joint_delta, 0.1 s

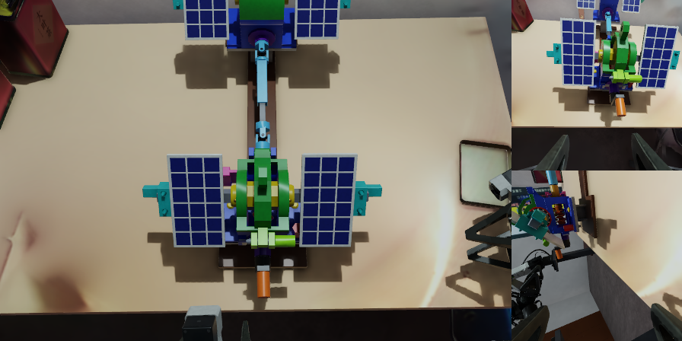R joints -39 149 71 -70 -46 -62, 225 -339 101, -1 93 -37, -7 -37 -93, 94. L joints -103 106 55 -56 -58 -116, 83 42 234, 87 -4 -50, 0 -100 8, 59. Camera 12 -7 856, 41 0 -91, -1 -100 -1

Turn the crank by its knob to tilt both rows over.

R500500500500500500501 L495510495455504485501
